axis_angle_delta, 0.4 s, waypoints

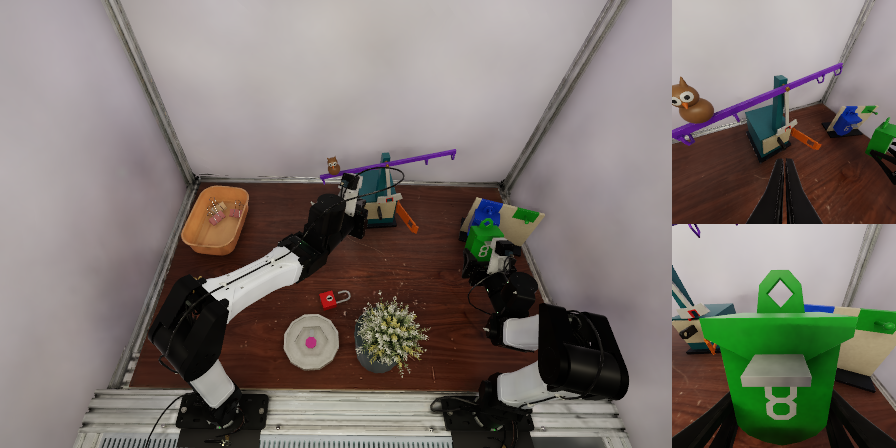R 367 -341 128, 99 5 -16, 5 -100 -1, 70. L 412 -7 266, 83 -50 -24, -49 -86 10, 3. Camera -147 63 894, 62 -1 -79, 0 -100 2

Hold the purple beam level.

right position: 0.2 -5.2 -1.9; rotation: 0.00 -0.06 -1.00 9.7; gripper: 5.9
left position: 3.2 2.4 -2.0; rotation: 0.14 -0.44 0.89 9.8; gripper: 0.2
